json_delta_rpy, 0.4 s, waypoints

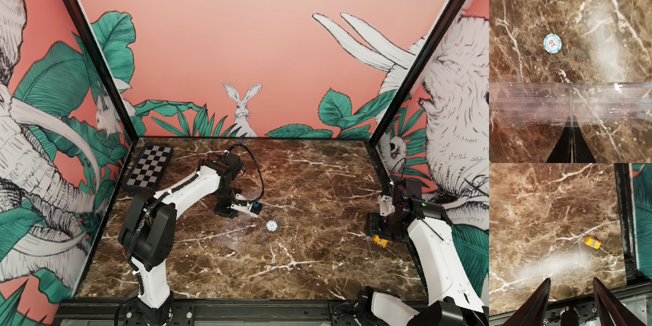R 209 -359 141, 26 -7 -96, -25 -97 1, 60. L 290 86 97, -5 -27 -96, -93 35 -5, 2. Camera -124 67 878, 64 -1 -77, 0 -100 2

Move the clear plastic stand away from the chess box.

{"right": {"position": {"x": 0.0, "y": -0.1, "z": -0.1}, "rotation": {"roll": -0.1, "pitch": 0.0, "yaw": 0.0}, "grip": 0.64}, "left": {"position": {"x": -86.7, "y": -23.0, "z": -6.6}, "rotation": {"roll": 0.4, "pitch": 3.1, "yaw": -31.2}, "grip": 0.00}}
